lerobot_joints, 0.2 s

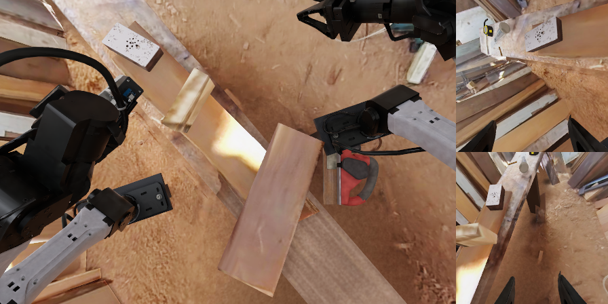R joints 9 47 47 -45 -27 -12, 227 -194 219, 55 56 -63, 60 -78 -17, 43. L joints -55 52 63 -76 -35 22, 181 225 246, 67 6 -74, -68 -34 -65, 75. Camera 3 13 717, 6 2 -100, -33 -94 -4
{"right_j1.pos": 9.3, "right_j2.pos": 47.2, "right_j3.pos": 46.9, "right_j4.pos": -44.9, "right_j5.pos": -27.3, "right_j6.pos": -12.1, "right_grip.pos": 47, "left_j1.pos": -54.9, "left_j2.pos": 52.4, "left_j3.pos": 62.8, "left_j4.pos": -76.4, "left_j5.pos": -35.3, "left_j6.pos": 22.4, "left_grip.pos": 81}

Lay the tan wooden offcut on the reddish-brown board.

{"right_j1.pos": 15.9, "right_j2.pos": 44.7, "right_j3.pos": 40.1, "right_j4.pos": -35.7, "right_j5.pos": -30.8, "right_j6.pos": -8.6, "right_grip.pos": 46, "left_j1.pos": -67.3, "left_j2.pos": 53.4, "left_j3.pos": 59.8, "left_j4.pos": -78.8, "left_j5.pos": -44.4, "left_j6.pos": 18.6, "left_grip.pos": 80}
